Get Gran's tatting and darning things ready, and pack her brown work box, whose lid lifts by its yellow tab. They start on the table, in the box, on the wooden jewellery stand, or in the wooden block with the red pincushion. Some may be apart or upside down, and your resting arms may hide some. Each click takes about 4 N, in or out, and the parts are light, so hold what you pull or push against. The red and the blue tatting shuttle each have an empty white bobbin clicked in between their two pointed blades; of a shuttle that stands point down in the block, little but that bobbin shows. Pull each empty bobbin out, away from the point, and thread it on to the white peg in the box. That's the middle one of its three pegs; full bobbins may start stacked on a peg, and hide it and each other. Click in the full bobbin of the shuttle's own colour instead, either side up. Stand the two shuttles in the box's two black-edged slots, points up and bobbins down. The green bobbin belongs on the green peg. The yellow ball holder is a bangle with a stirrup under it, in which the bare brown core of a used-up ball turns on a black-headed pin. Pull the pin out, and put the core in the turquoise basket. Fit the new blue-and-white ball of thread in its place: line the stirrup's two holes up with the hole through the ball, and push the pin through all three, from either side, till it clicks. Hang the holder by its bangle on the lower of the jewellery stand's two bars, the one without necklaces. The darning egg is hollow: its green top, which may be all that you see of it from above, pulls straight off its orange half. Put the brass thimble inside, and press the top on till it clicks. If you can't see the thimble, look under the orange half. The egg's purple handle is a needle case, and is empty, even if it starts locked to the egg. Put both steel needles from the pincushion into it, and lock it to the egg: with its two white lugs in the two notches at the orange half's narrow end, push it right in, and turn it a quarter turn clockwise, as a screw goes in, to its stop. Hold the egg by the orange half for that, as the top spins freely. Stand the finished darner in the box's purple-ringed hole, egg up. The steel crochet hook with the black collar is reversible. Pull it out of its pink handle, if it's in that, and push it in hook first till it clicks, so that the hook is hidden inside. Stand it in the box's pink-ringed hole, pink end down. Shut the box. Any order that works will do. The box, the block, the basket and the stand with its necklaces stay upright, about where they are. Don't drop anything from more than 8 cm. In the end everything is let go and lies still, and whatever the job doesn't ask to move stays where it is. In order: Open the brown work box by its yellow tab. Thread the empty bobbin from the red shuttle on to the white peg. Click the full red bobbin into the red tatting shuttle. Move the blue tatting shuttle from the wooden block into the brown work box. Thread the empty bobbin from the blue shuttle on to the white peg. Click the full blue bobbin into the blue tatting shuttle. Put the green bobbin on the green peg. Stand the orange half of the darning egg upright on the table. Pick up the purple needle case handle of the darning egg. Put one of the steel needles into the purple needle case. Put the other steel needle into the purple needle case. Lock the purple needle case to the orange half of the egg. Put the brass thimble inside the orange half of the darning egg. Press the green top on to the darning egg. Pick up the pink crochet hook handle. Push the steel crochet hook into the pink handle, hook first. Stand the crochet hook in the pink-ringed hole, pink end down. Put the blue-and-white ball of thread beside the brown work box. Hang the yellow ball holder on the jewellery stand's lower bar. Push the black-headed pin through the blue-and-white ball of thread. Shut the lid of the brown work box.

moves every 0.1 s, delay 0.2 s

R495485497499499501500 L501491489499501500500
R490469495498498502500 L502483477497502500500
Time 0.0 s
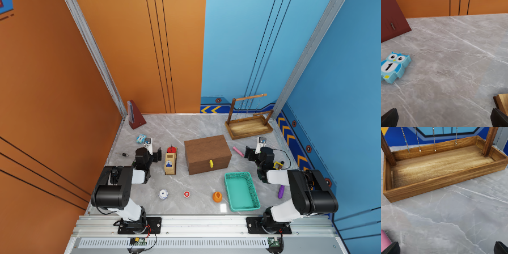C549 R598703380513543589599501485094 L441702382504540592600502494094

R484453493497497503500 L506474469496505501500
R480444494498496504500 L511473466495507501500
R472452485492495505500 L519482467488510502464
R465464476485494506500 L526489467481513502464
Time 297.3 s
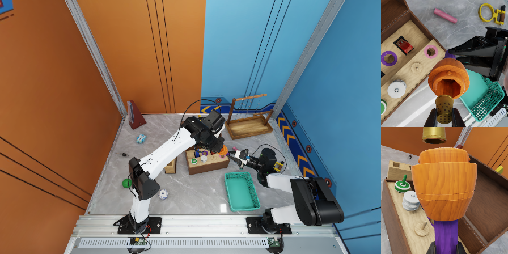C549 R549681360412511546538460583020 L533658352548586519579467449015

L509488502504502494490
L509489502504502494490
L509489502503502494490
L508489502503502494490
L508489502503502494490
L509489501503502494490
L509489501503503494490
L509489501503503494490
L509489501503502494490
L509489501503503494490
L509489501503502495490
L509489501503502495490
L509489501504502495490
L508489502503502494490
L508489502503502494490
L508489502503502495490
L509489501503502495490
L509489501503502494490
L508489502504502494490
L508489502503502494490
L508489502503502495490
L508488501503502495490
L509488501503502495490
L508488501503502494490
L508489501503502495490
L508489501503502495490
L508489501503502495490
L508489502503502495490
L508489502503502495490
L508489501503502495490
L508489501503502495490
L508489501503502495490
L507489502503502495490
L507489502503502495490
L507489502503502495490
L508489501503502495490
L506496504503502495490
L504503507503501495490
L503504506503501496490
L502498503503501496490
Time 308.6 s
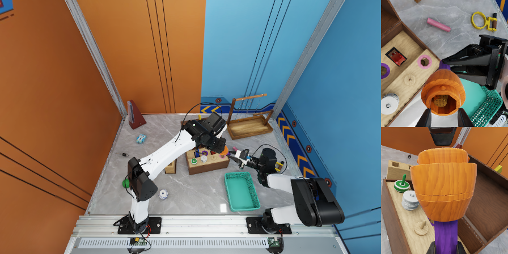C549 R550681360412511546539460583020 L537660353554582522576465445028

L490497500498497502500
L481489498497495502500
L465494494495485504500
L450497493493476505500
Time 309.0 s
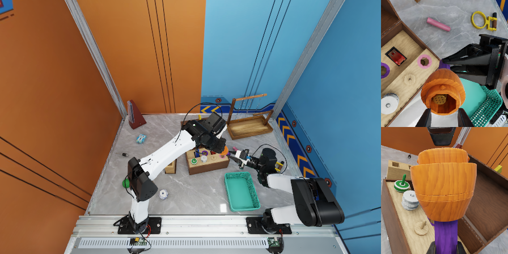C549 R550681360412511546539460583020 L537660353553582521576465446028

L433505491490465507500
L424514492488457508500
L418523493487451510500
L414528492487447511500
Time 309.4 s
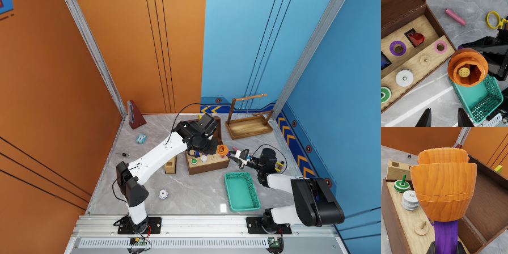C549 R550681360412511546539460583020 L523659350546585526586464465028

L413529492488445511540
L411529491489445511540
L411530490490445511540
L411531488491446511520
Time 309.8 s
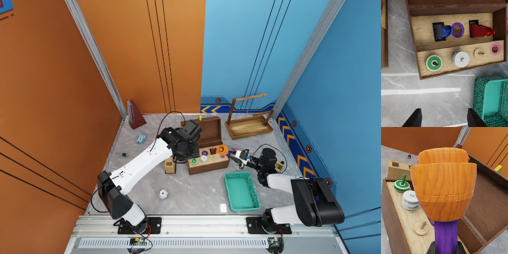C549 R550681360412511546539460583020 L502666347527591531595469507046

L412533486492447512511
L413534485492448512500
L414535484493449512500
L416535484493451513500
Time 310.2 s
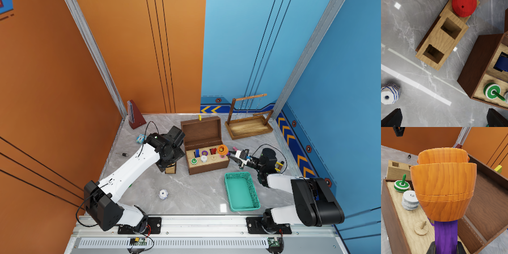C549 R550681360412511546539460583020 L473676344501596529576480563086

L418536483494453513500
L420536484495454514500
L423535485496457514500
L426534486496459514500
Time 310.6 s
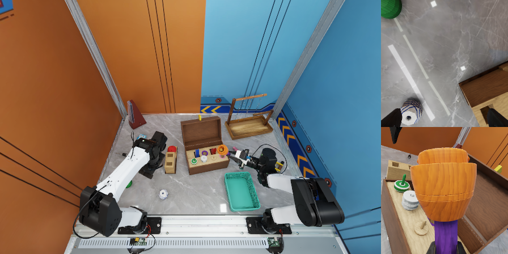C549 R550681360412511546539460583020 L448688341480597517536491593086

L434531487496465514500
L440531488495469513500
L452527488495476512500
L460524489496481510500
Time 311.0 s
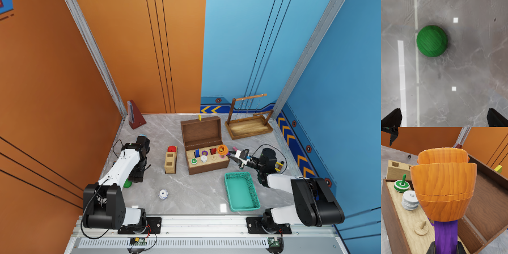C549 R550681360412511546539460583020 L427699337467594503495495600086

L471523489496489508500
L477523489496494506500
L485517490495497505500
L490510491494499504500
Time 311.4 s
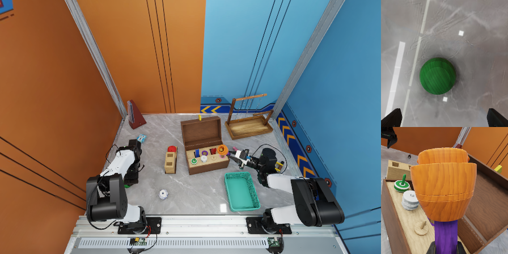C549 R550681360412511546539460583020 L416707336462592497476494597086

L493504492494500504500
L494503489493500504500
L494503487492500503500
L495503486492500503500
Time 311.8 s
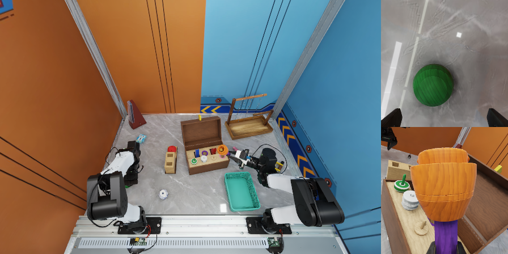C549 R550681360412511546539460583020 L414709337461592498474491596086

L495503486491500503500
L495503486491500503500
L495503486491500503500
L495503486492500503500
L495503486492500503500
L496502486492500502500
L497502486492500502500
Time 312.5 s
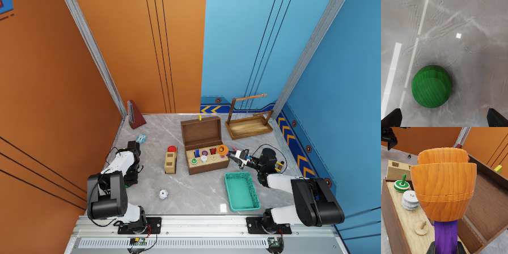C549 R550681360412511546539460583020 L414709337460592498475491596086

L497503487493500502500
L497502487493500502500
L497502487493500502500
L497503487493500501500
L497503487493500501500
L498503487493500501500
L498503487493500501500
L498503487493500501500
L498503487493500501500
L498503487493500501500
L498503487493500501500
L498502488493499501500
L498501491495499501500
L499500494
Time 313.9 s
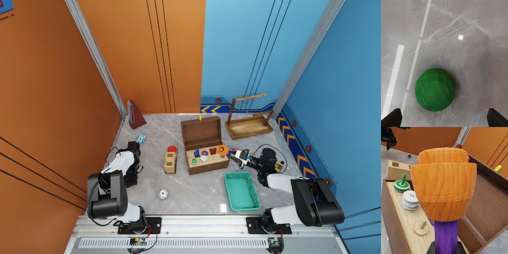C549 R550681360412511546539460583020 L413710336459591496475493597086

L499499497
L499499498
hold
hold
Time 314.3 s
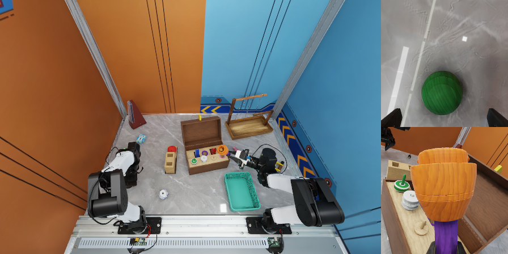C549 R550681360412511546539460583020 L413710334459591492475497597086

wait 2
L496506497
L493513496
L490520496
L489522500
L492515506503502501500
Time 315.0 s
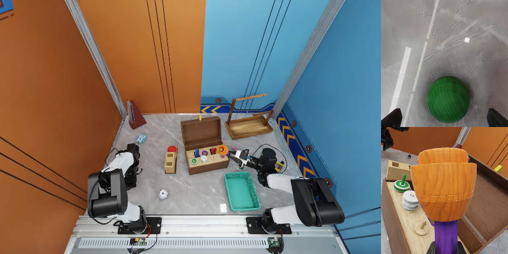C549 R550681360412511546539460583020 L412712332459590489473499596086

L495507509504502501500
L497501511504502501500
L498500509503502501500
L498500507503501501500
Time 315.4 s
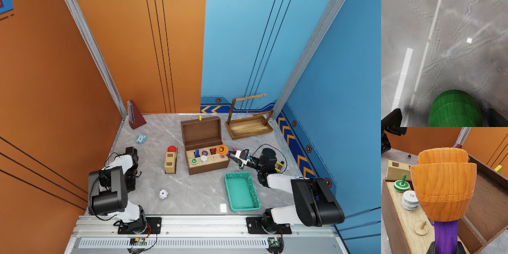C549 R550681360412511546539460583020 L410717330459590489473500596086

L498500506
L499500506
L499500505
L499500505
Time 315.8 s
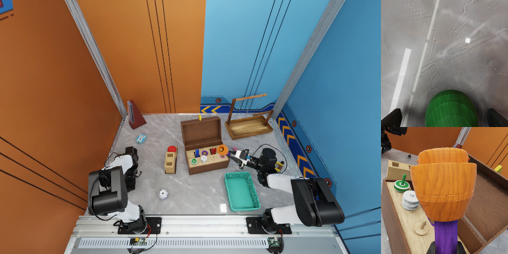C549 R550681360412511546539460583020 L410717331458590490474499596086

L499500505
L499500505
L499500505
L499500504
L500500503
hold
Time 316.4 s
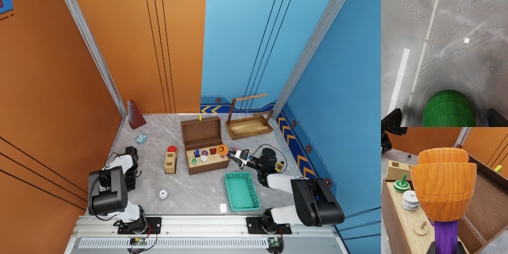C549 R550681360412511546539460583020 L410717332458590491474498596086

hold
hold
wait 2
L500500500500501500460
L500500500500501500460
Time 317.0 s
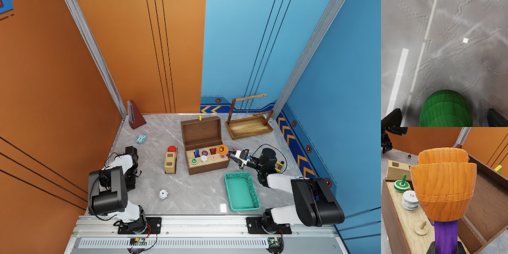C549 R550681360412511546539460583020 L409717332458590492474497597086

L500500500500501500460
L500499500500500500460
L500499500500500500460
L500499501500500500460
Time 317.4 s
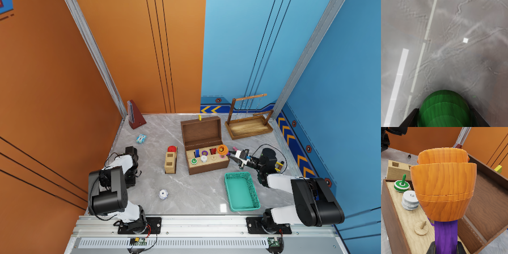C549 R550681360412511546539460583020 L409717332458590492474497597050

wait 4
L500497501
L500495500
L502483501500501500490
L503472501500502499490
L516465504501511496490
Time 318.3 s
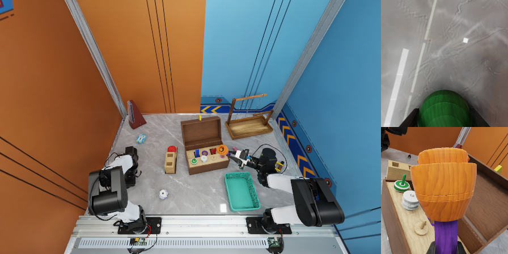C549 R550681360412511546539460583020 L409717332458590491475498597050

L528465506502520494490
L547469505501533490490
L558471505500541487490
L567469507501549485490
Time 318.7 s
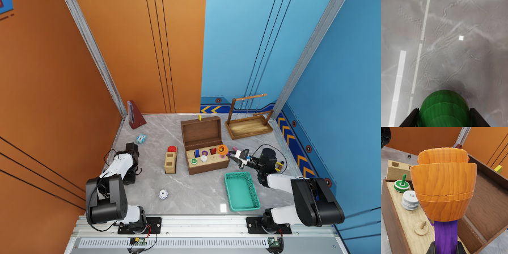C549 R550681360412511546539460583020 L414708334458591499487495599050

L571466508502554485490
L573465509503556486490
L574466509504558488490
L574466509506558490490
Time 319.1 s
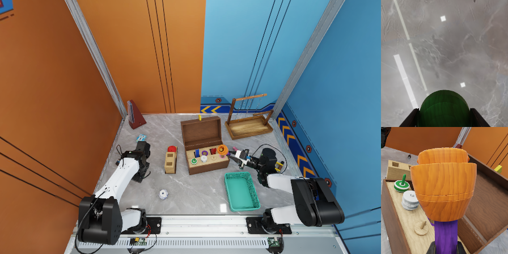C549 R550681360412511546539460583020 L433698337473594519536492593050

L574465509508559491490
L573463510511559491490
L573461512513559491490
L574460513517560492490
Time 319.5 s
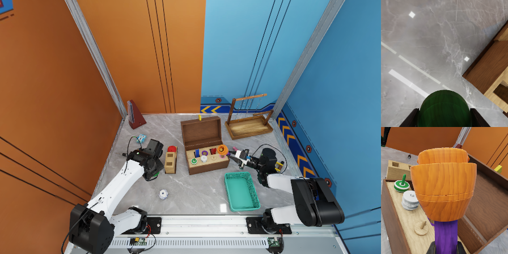C549 R550681360412511546539460583020 L452691339493595531577486562050

L576458515520560491490
L578458516522560492490
L579457517524560492490
L580455517527560491490
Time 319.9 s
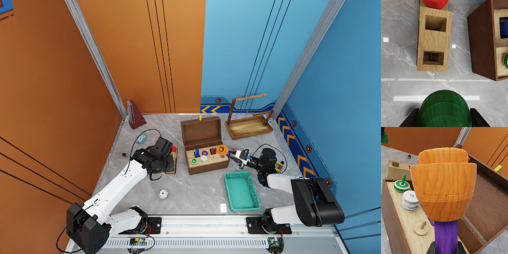C549 R550681360412511546539460583020 L474680341521590538597477500050

L580453516529560490490
L581450515532560488490
L582448514533560487490
L580448512535558486490
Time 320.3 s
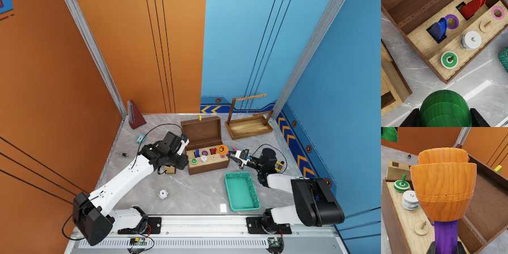C549 R550681360412511546539460583020 L494673345544582535581481444050

L578447510536557485490
L572449506535552484490
L567449504533548483490
L557457502528540484490
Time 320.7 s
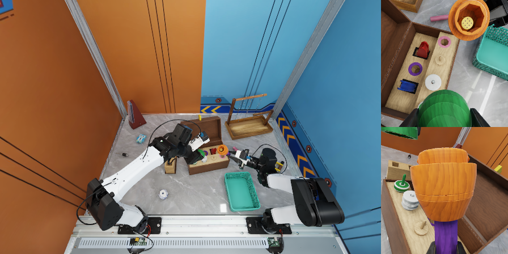C549 R550681360412511546539460583020 L514664349565571525539496408050

L549463501524533485490
L539477500517523487490
L533487501512516488490
L525487500508511489490
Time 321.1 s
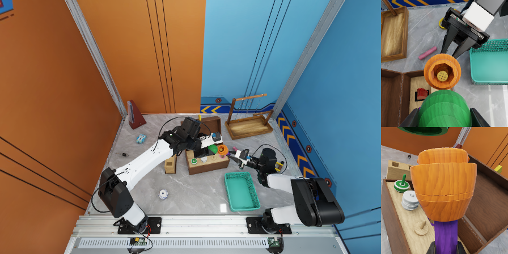C549 R550681360412511546539460583020 L528659352577562515506515401050

L519485500506508490490
L514485498504507491490
L512485497503506492490
L512486496503506492490
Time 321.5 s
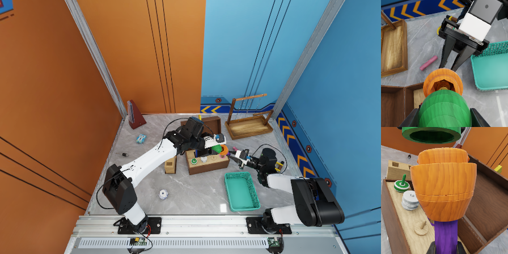C549 R550681360412511546539460583020 L533659353579559513500521402050

L511487497502506492490
L511487497502506492490
L511487496502506492490
L511487496502505493490
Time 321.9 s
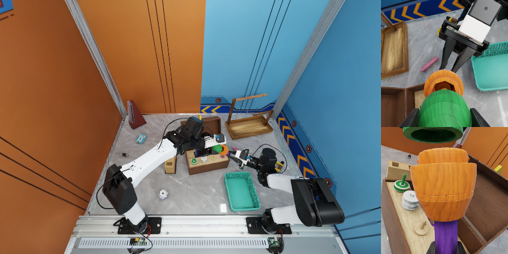C549 R550681360412511546539460583020 L533659353580559513500522402050

L511487497502505493490
L510488497502505493490
L510488497502505493490
L510488497502505493490
L510488497502505493490
L510488497502505493490
L510489497502504494490
L507492498501503495490
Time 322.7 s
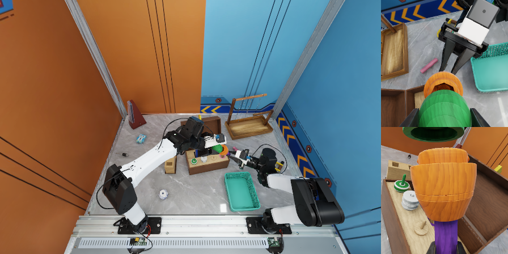C549 R550681360412511546539460583020 L533658352581558512499523403050

L505495498500502497490
L502497499
L502498500
L501499500
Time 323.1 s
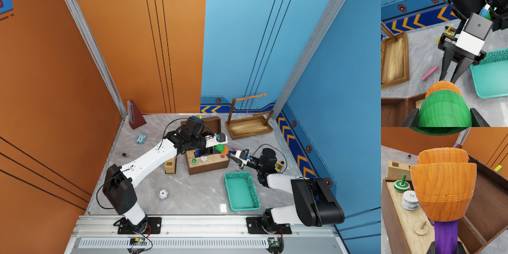C549 R550681360412511546539460583020 L535656352583554511497524403050

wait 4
L503503502
L506507503
L508511504
L508514503
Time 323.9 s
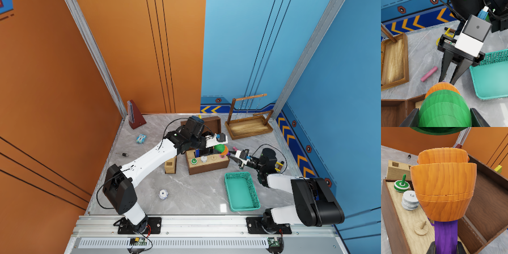C549 R550681360412511546539460583020 L536656352584553510497524403050

L506511502
L503506501
L501501501
hold
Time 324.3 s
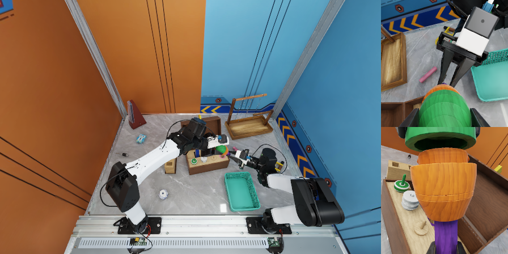C549 R550681360412511546539460583020 L538659353584554510496524403050

hold
hold
L501503500
L502505500
R499498499502499500490 L502509500
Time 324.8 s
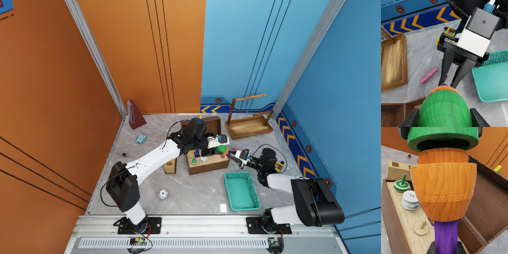C549 R550681360412511546539460583020 L538659353584553510496524403050

R498496498503498500490 L501511501499499502490
R496490496506496500490 L499520501497498505490
R493484493509494501490 L497529501495497508490
R491478491512492501490 L496538500493497511490
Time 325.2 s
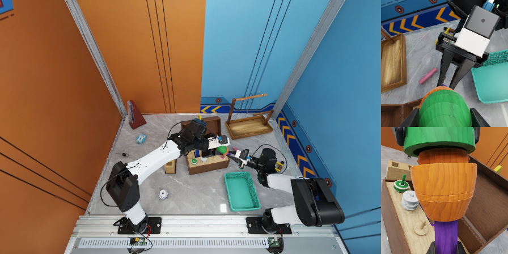C549 R550681360412511546539460583020 L539660352584553510496524403050

R489472489515490502490 L494547499491497513490
R487467487518488502490 L493553498490496515490
R485461485521486502490 L492559497489496516490
R485461485521486502490 L492559496489496516490
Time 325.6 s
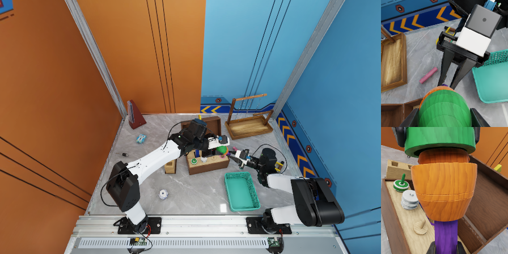C549 R550681360412511547539460583020 L539660353584553510496524403050

R485461485521486502490 L492558495488497516490
R486461485521486502490 L492556495488497516490
R487462486521487503490 L492554495489497515490
R491470490516490502490 L494540497491498511490
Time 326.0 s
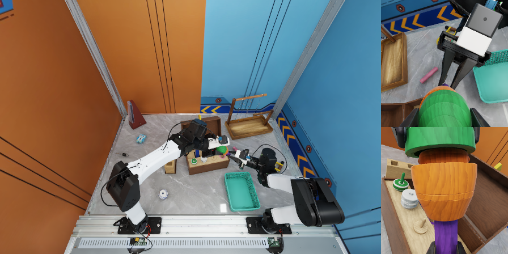C549 R550682361413512547539460583020 L539661353584553511497525403050

R494480493511493501490 L495526499494498507490
R497489497506496501490 L498512500497499503490
R501498500501499500490 L500499502499499500490
R500498500
R500497500
R499497499
R500497499
R500497499
R500497500
R500497499
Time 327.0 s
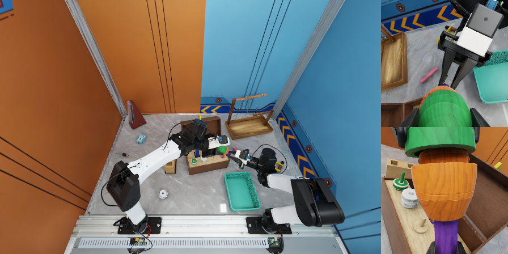C549 R550682361413512547539461583020 L539661353584553511497524403050

R499497499
R499497499
R499497499
R499497499
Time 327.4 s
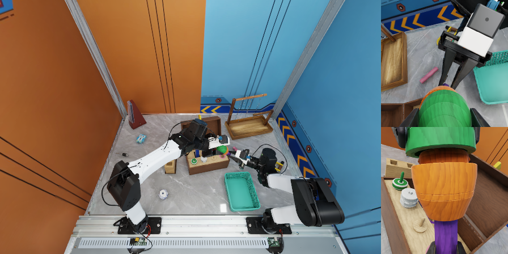C549 R551682361413512547540461583020 L539661354584553511497524403050

R499497499
R499497499
R499497499
R499497499
R499497499
R499498499
R499498499
R499498499
R499498499
R499498499
R499498499
R499499499
R499498499
R499498499
R499499499 L500502501
R500499500 L501503502
R498496498502499500490 L502509500499500502490
R496493496503497500490 L502514498498501503490
R493486494507495501490 L500527498496500507490
R490478491512492501490 L498539497494499510490
R488469489516490502490 L496548496492499512490
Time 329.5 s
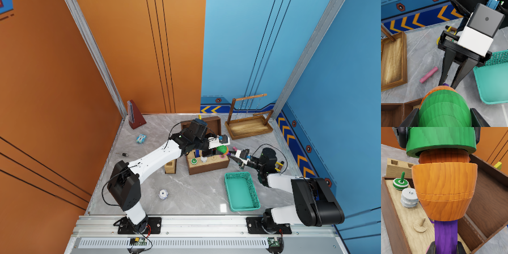C549 R551682361412512547539461583020 L539661354584553511497524403050

R485461486520487503490 L494558494490498515490
R483455484524485503490 L493565492488498517490
R481449482527484503490 L492572491487498519490
R482449482527484503490 L492572491487498519490
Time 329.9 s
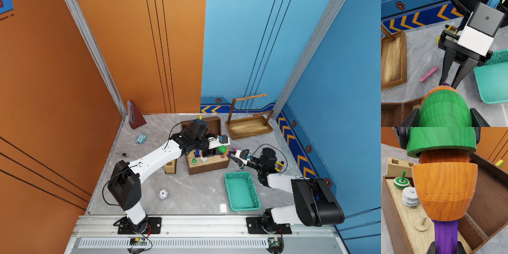C549 R551683361413513547539462584020 L539662354584554511497523403050

R482449482527484503490 L492571491487498519490
R483449483527484503490 L491568491488498518490
R484450484527485503490 L491564492488498517490
R488461489521489503490 L494547495491499512490
R492473493515493502490 L496531497495500507490
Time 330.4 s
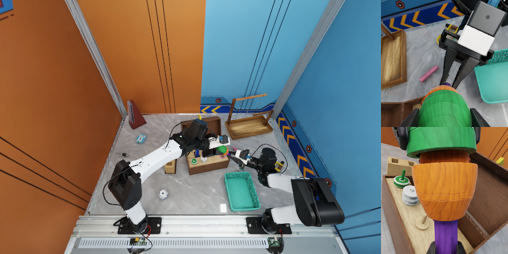C549 R551683361413514547539463584020 L539662354583554511498524403050

R496484497509496501490 L499515499498500503490
R500495501503500500490 L502499500501501498490
R500494501503500500490 L502500501
R499494501503500500490 L502501501
R499494500503500501490 L502501501
R499494500503500501490 L502501501
R499494500503500500490
R499494500503500500490
R499494500503500501490 L501501501
R499494500503500501490
R499494500503500500490 L502501501
R499495500503499500490 L502501500
R499495500503499500490
R499495500503499501490
R498495499 L501502501
R498495499 L501502500
R498496499 L501502500
R498496499 L501502500
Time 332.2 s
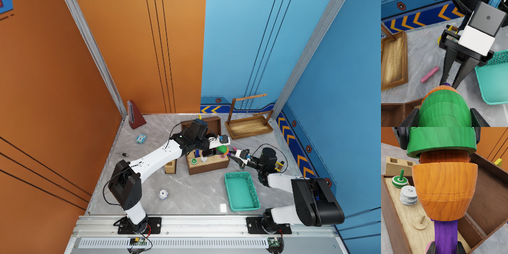C549 R551683361413513547540461583020 L540662354584553511498524403050

R498496499 L500502500
R498496499 L500502500
R498496499 L501503500
R498496499 L500503500
R497497498 L500503499
R497497498 L500504499
R497497498 L500504499
R497497498 L497499499499501501490
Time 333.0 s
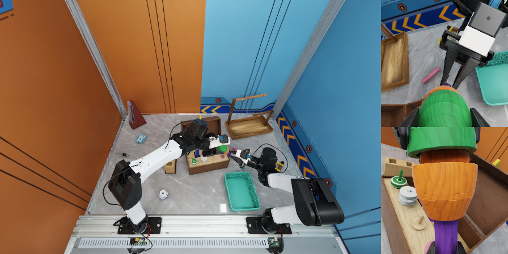C549 R551682361413513548540461583020 L540661355584553512498525403050

R497497498 L494494498498502501490
R497497498 L491489496497502501490
R498499498 L490485495496503502490
R499501498 L488482496496502502490
R501503500 L486480497497502502490
